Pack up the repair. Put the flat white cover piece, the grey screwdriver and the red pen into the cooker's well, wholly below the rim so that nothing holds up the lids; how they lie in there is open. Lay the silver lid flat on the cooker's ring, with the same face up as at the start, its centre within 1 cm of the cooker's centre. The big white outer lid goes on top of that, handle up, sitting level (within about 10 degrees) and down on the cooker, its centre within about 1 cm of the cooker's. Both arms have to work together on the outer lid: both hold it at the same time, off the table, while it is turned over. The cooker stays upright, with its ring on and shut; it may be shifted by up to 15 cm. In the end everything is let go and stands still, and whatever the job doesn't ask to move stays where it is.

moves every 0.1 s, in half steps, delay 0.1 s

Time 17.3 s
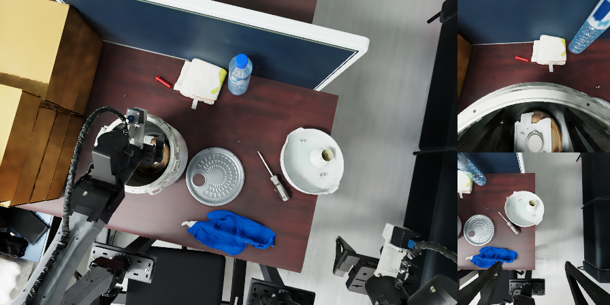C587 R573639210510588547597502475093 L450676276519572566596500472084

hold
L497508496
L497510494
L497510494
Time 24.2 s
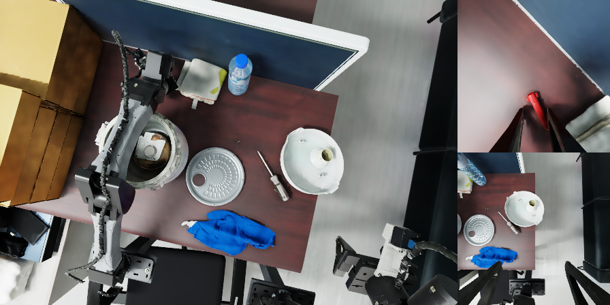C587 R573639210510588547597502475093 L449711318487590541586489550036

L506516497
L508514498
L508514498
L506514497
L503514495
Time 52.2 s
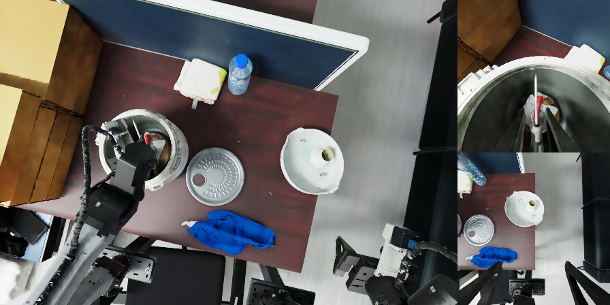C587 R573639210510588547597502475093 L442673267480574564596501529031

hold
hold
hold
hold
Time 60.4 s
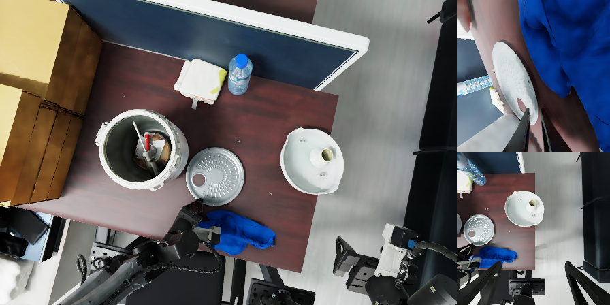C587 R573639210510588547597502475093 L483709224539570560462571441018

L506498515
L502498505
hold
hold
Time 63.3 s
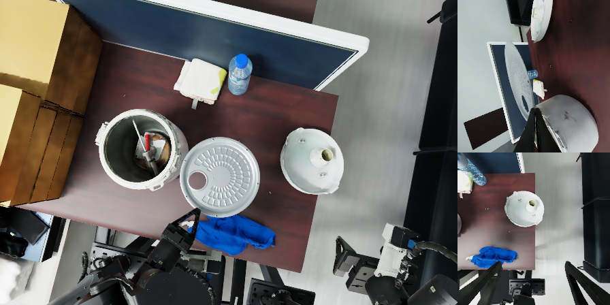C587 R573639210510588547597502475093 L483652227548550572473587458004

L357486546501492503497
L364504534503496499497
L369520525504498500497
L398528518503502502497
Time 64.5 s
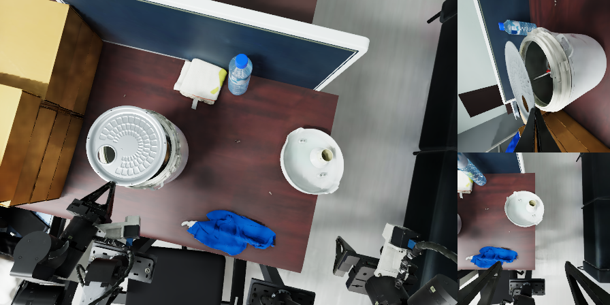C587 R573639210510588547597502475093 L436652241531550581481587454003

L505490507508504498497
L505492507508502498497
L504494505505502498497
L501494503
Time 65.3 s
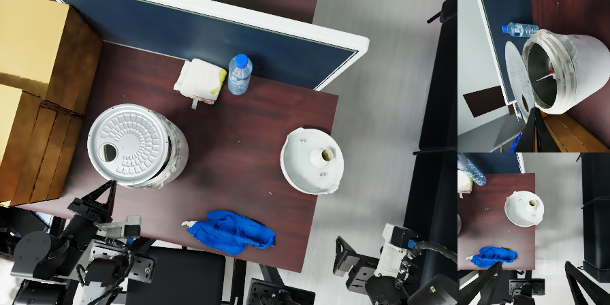C587 R573639210510588547597502475093 L437652242533547582481588457003

hold
L504514497494500503497
L507528495486500504497
L507536492485500506497
L502540492484498505497
L498540492485496506497
L497542494485496506497
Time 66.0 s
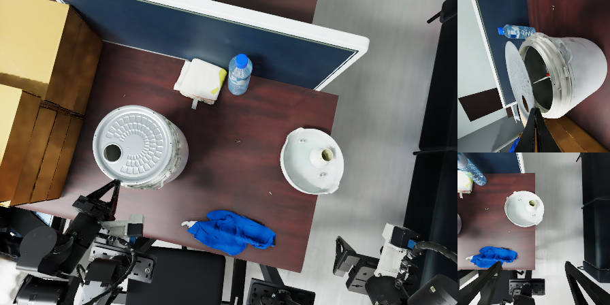C587 R573639210510588547597502475093 L438654243534551579480586454003

L497536494486496504497
L495526493489496503497
L495520493492496502497
L495518493492496502497
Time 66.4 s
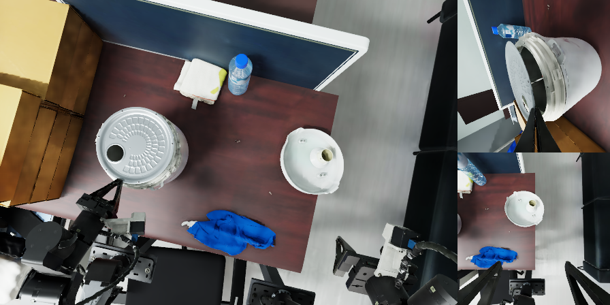C587 R573639210510588547597502475093 L438657243533553578479585451003

L495518493492496502497
L495518493492496502497
L497516494495498502497
L497512496
L499506497
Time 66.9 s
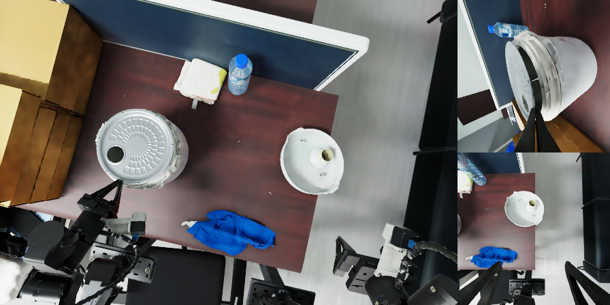C587 R573639210510588547597502475093 L438659242532556577478583449003

hold
hold
R498514508501488503460 L500500500498498499514
R494528515503478504460 L500500500498498499511
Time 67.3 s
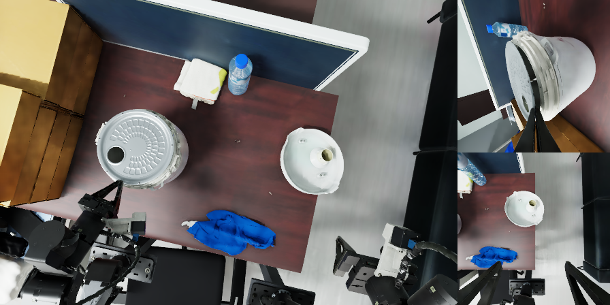C587 R573639210510588547597502476083 L438659242531556577478583448004

R488554530503458506460 L494498485484498505508
R484568541507442508476 L489494471469500510500
R482574552511432509485 L497484464457498508500
R480576560513426510500 L508484461451498502500
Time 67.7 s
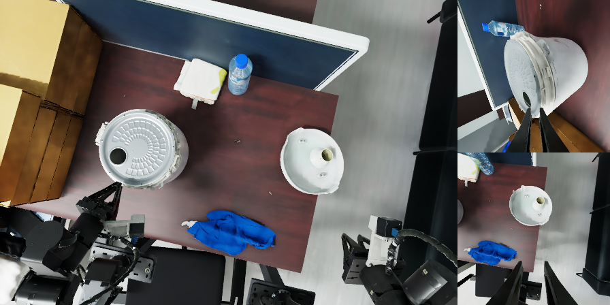C587 R571648213498589546600506493031 L437658240530561573478579443014

R477576561514422508500 L535500467443494486500
R476572560516422509500 L552504472441488471500
R475572557517422510500 L567500483441480462500
R475572552516422512500 L576494488441476458500
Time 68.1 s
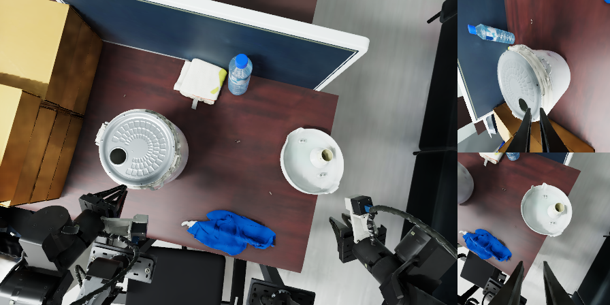C587 R569661221477587544595511528030 L443657238532576556484563424014

R473576547515422513500 L582488489441472458500
R473576544515422513500 L586490491441470458500
R470572541517422514500 L587496492439468461500
R468566540517422514500 L588498490438468463500
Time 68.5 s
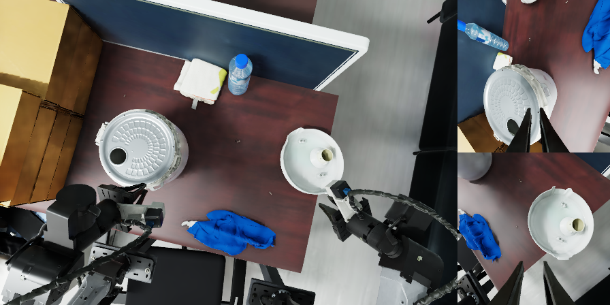C587 R567676228458584534579515560030 L455657239541583539503541409014

R466554531517430514500 L588498490436466466500
R460548519513436514500 L588498490435466468500
R460532505508450514500 L590500491433464472500
R466520499507460513500 L590502491432464473500
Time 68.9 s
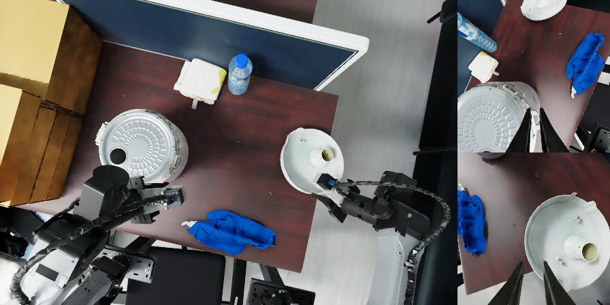C587 R565687234446581524555512583030 L468658239548585521523512403014

R472506493502476513500 L591506489432464478500
R475500491500484512500 L589508488431464480500
R478496490498492512500 L590508487432464482500
R478496490496494511500 L592508488431462484500
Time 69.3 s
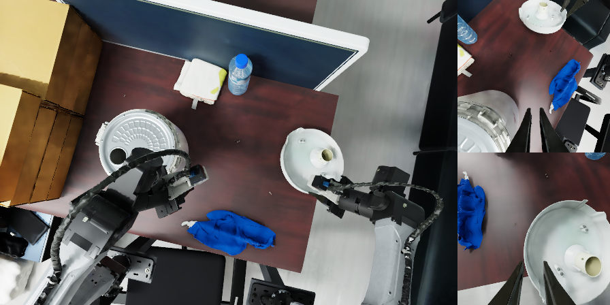C587 R564689235443580520545509589030 L482661239554584504539480410014

R478496490493496512500 L592510488432462487500
R478496490493496512500 L592510488431464489500
R482498492494498510500 L590512487431464491500
R487498495496498507500 L589512488430464493500
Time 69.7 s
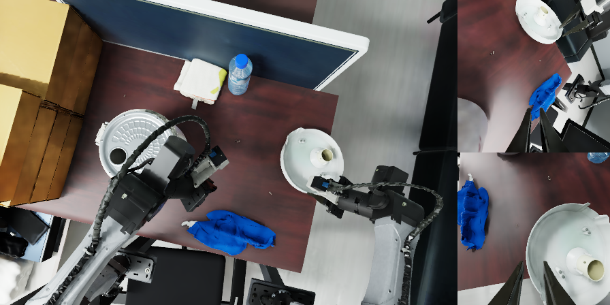C587 R563689234441578519543511590030 L496665238558581489553452430014

R493498496 L590514487430464495500
L591512489430464495500
L582512489437470497500
L572508490444474498500
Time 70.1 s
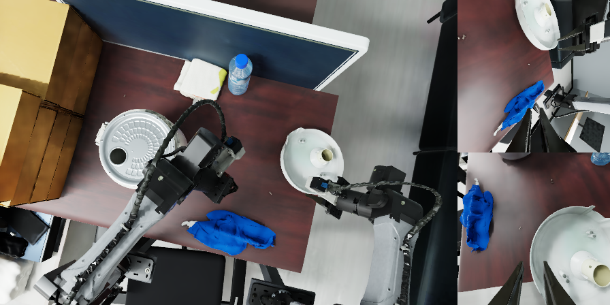C587 R561688233439577517542513590030 L509669236562575475563434459014

L555502492455480498500
L542498494464484496500
L528496495475490495500
L518496496484496496500
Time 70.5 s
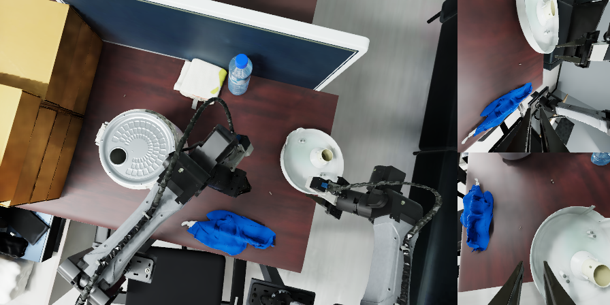C587 R561688233439577517542514590030 L516670235565569468567429481014

L514496499491500495500
L513498498493502496500
L510500499496504495500
L510502499496504495500
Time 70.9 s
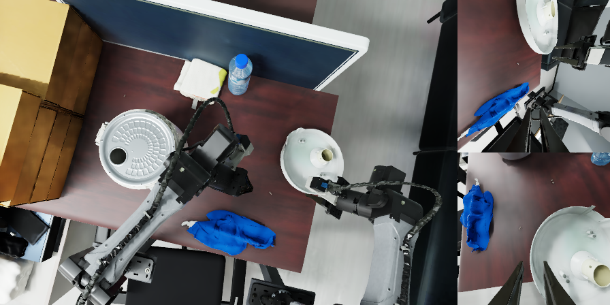C587 R561688233439577517542514590030 L517670235566568468567428485014

L506502497495504497500
L504500497
hold
L497498496
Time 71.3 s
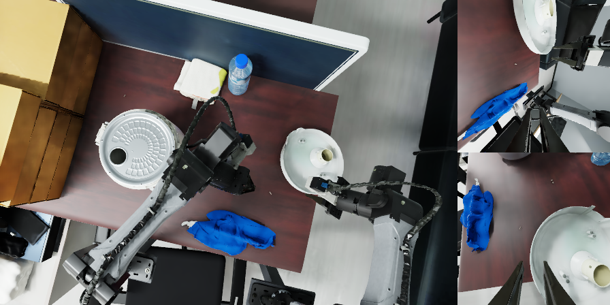C587 R561688233439577517542513590030 L519670235567566466566426486014

L497500496
L497502498
hold
hold
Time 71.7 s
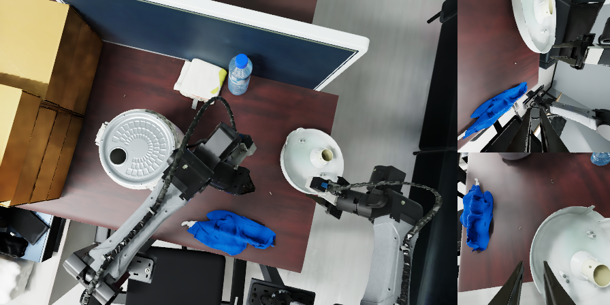C587 R561688233439577517542513590030 L519670235566566465566426485014

hold
hold
R494516499
R488532498498502499500
R482542495
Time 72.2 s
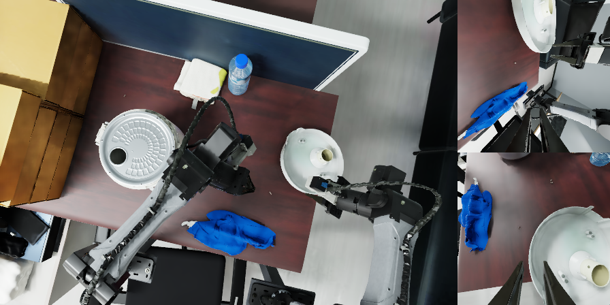C587 R561689234439577518542512590030 L519670235566566465566426485014

R482544492
R489534496
R490528497
R490526497
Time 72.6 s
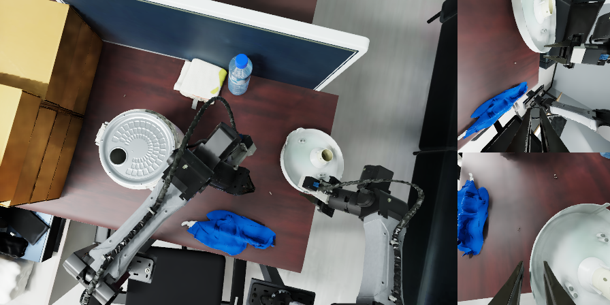C587 R558695233439577517541513590030 L519670235566566465566426485014

R489526496
R491518495
R496512495
R498506495
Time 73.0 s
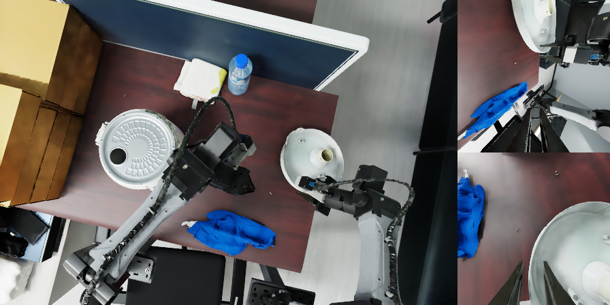C587 R557698234439577518542512590030 L519670235566566465566426485014

R498506492
R496506491
R496506491
R498504492
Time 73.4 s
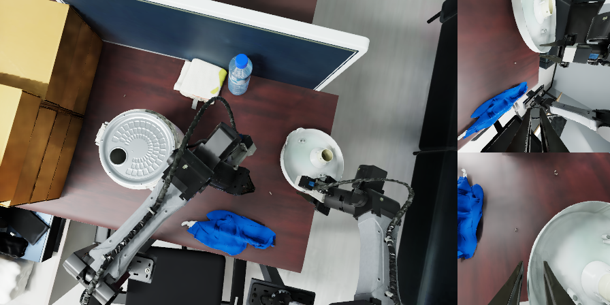C587 R557698234439578518542512590030 L519670235566566465566426485014

R498500495
hold
hold
R500496500503500499470
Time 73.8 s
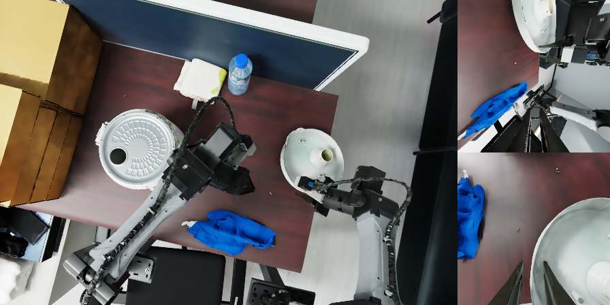C587 R557699233439577517543514589030 L519670235566566464566426485014

R502496501503500499470
R502496501503500499489
hold
hold
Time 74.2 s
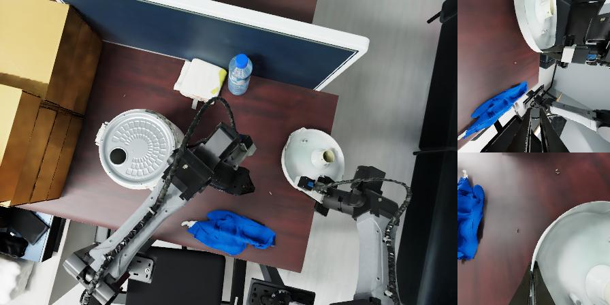C587 R557699233439577518542513590003 L519670234566566464566426485014

hold
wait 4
R498472499 L500500500502500501540
R500448500 L500500500502500501540
R500440500497520501497 L500498500502500501527
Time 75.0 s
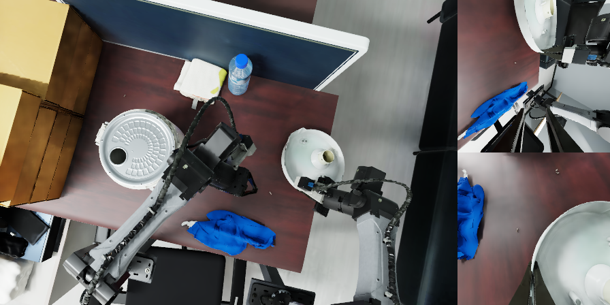C587 R557698233439577517543514589003 L518670234566566465566426485043

R504438509498540499497 L500498500500500500507
R506446515502556497497
R507460520500564496497
R516472529501570494497
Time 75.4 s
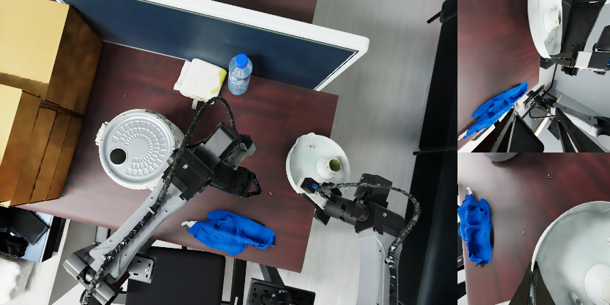C587 R556691230443579524558518579003 L518670235566566465566426485060

R522474538501572494498
R523472545502572492497
R524466548505572491498
R527464550506572490497
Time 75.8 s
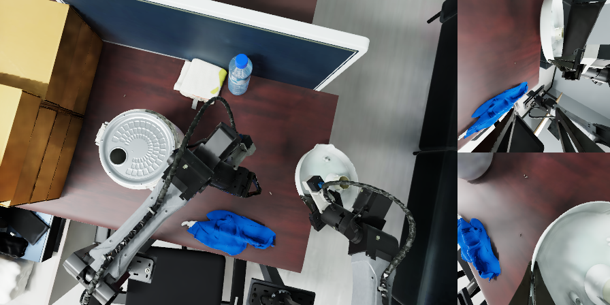C587 R557689229455582535582522553003 L518670235566566465566426485060

R532462550506574490497
R536460550506574490498 L508504502490496501500
R537460548507574492498 L516510504482494504500
R538460547507576492498 L529520505464488507500
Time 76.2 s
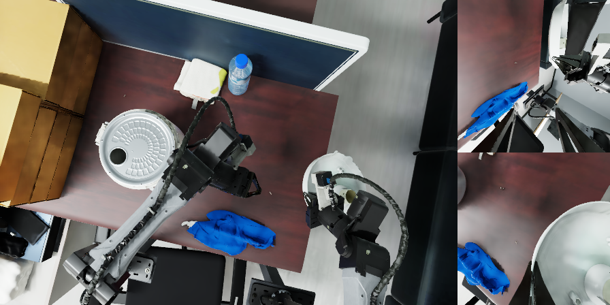C587 R559686232472586544596521520003 L519670235566566465566427486060

R539458545507576492498 L536534504448484510500
R540456543508576493498 L540542498438480513500
R540452543509576492498 L540540490432480515500
R542444547512576491497 L545528486430478514500
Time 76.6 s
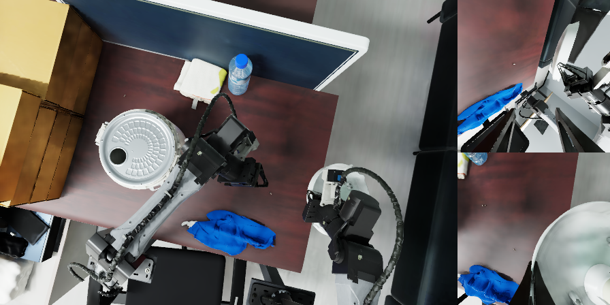C587 R561685233489589545597520485003 L524675237566562457570429506060

R541434549514576492498 L550518485431478512500
R542432547514578492498 L556512481429478513500
R542438540511578492498 L561510482427478512500
R540448534507578492498 L567508483426478513500
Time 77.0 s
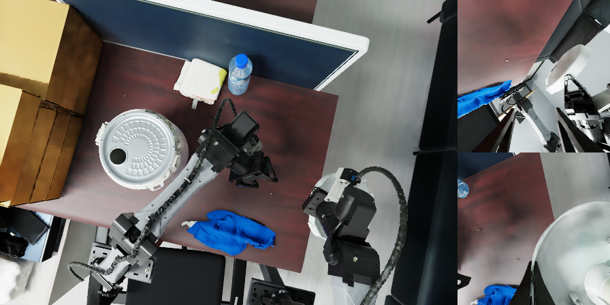C587 R564679236506589545586518452003 L532679237568552448572439533060

R540458532503578495498 L570506482426480513500
R537466528500580496498 L580500481426482513500
R537466523500580496498 L585498479426484513500
R534464521501578494498 L581496474430486514500
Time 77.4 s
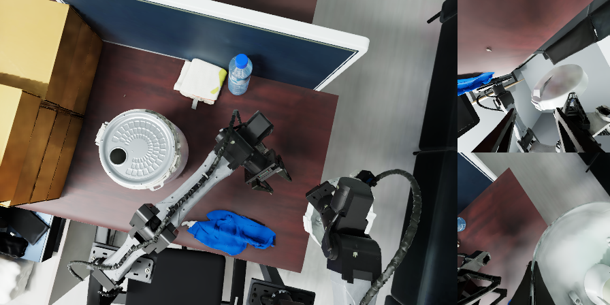C587 R567674238520590538563518424003 L543680235571539441571458557060

R535464520499578493498 L575496473436490512500
R533466519499578493498 L558494478448494510500
R531470515497578494498 L548498484457496508500
R529472510497578494498 L530504492469498506500
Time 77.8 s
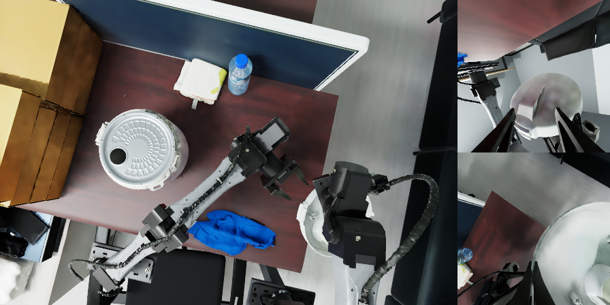C587 R570669241531591526531516406003 L554679231572527437569477569060

R528472507496576495498 L516504495479500504500
R527478501496568495498 L506508497485500503500
R523482497496560495498 L503510495487502502500
R518490492494548494498 L501512494490502501500
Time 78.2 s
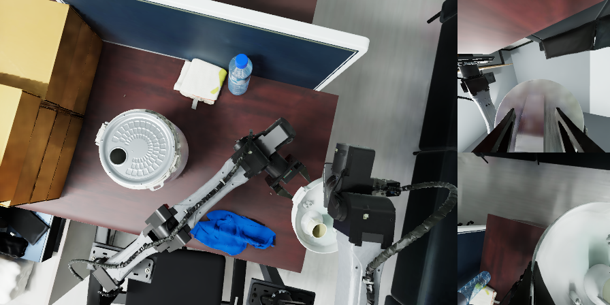C587 R573664244536592515497517401003 L556678231573524436568484572060

R518492492494538494498 L501508494491502500500
R516498495495524493498 L500510496493502501500
R515500497495514493498 L500510496495502502500
R515502502496506491498 L499504497
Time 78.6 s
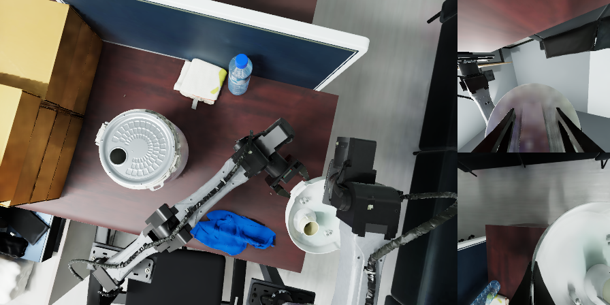C587 R573663243536593507479515403003 L556679231573522435568486572060

R515502506496502491498
R516502509497502489498
R515502511499500490498 L501496498
R513502510498500492498
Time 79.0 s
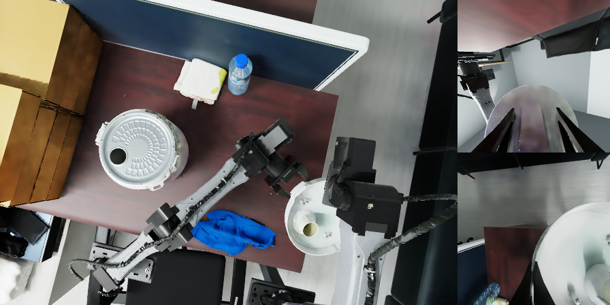C587 R574663242537593505477514404003 L556680230573522435568487572060

R509500505
R506498506
hold
hold
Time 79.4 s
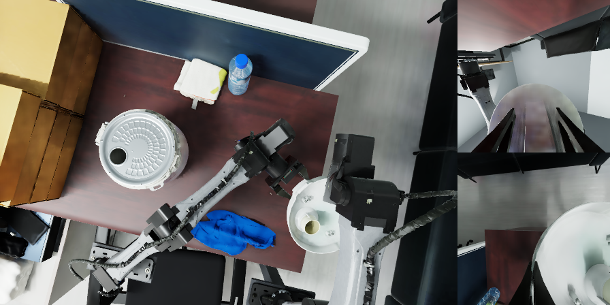C587 R575663243540592504477514404003 L557679230572522434569487572060

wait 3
R496504503
R494508506
R493510508
R491512511
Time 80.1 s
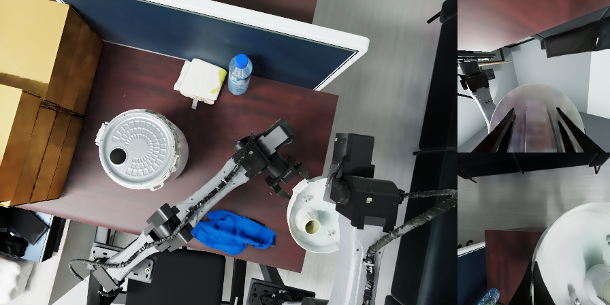C587 R576664243540592504477514404003 L557679230572522434569488572060

R489512515
R489510515
R488510516
R490510517
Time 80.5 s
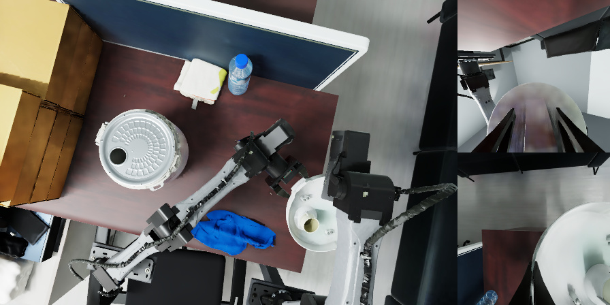C587 R575666244540592502478512403003 L557679230572522434569487572060

R490510517
R491514516
R491516516
R491516511
